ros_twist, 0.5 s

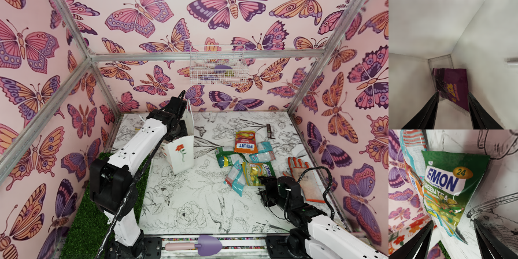R 231 -236 38, 69 21 -69, -67 -16 -72, 73. L 426 151 194, 48 -4 -88, 18 -97 14, 50. Camera -52 69 798, 64 0 -77, -1 -100 -1

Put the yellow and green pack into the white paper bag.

right_twist: {linear: {x: 0.051, y: 0.011, z: 0.017}, angular: {x: 0.00, y: 0.00, z: 0.00}}
right_gripper: {position: 0.072}
left_twist: {linear: {x: 0.000, y: 0.000, z: 0.001}, angular: {x: 0.00, y: 0.00, z: 0.00}}
left_gripper: {position: 0.050}
